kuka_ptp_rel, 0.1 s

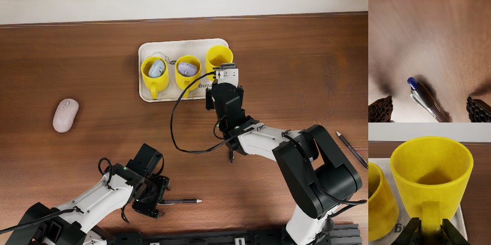R joints 28 108 48 32 24 12, 451 -86 104, 90 2 -44, 2 -100 1, 14. L joints -33 81 25 -29 23 -104, 123 92 14, -13 -38 -91, 94 -33 0, 62. Camera 24 31 907, 35 -1 -94, -3 -100 -1

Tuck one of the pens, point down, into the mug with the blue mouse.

R: PTP_REL {A1 0.01, A2 0.99, A3 -0.25, A4 1.08, A5 -0.09, A6 0.03}
R: GRIP(0.0)
L: PTP_REL {A1 0.12, A2 -0.06, A3 -0.18, A4 0.26, A5 0.02, A6 -0.13}
L: GRIP(48.2)
